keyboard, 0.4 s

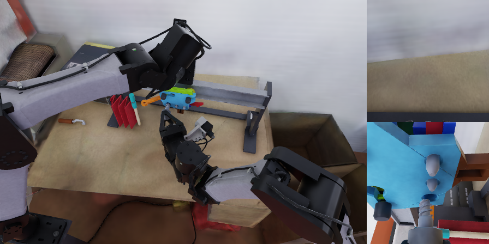R -51 530 397, -33 -6 94, 1 100 6, 25. L -8 424 502, 18 53 83, 98 1 -21, 24. Camera 673, 0 81 58, 100 0 0

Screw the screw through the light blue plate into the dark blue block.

R> x13 L> x14
